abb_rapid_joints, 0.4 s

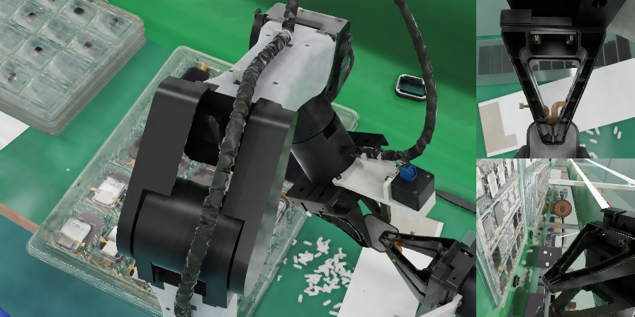R joints 17 109 20 83 -66 -100, 254 82 121, 13 99 -4, -8 5 100, 2. L joints 11 92 65 -72 36 113, 256 107 130, 0 -60 -80, -99 13 -9, 34. Camera -201 -10 864, 50 31 -81, 53 -85 0
T_ROB_R: MoveAbsJ [17.0,109.0,19.8,83.5,-65.8,-100.0], vmax, fine, tool0;
T_ROB_R: g_MoveTo 2.0;
T_ROB_L: MoveAbsJ [11.4,91.6,64.8,-71.7,35.7,112.9], vmax, fine, tool0;
T_ROB_L: g_MoveTo 33.7;

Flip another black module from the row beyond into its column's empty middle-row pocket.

T_ROB_R: MoveAbsJ [17.0,109.0,19.8,83.4,-65.8,-100.0], vmax, fine, tool0;
T_ROB_R: g_MoveTo 24.3;
T_ROB_L: MoveAbsJ [11.4,91.8,64.8,-71.7,35.7,112.9], vmax, fine, tool0;
T_ROB_L: g_MoveTo 25.3;
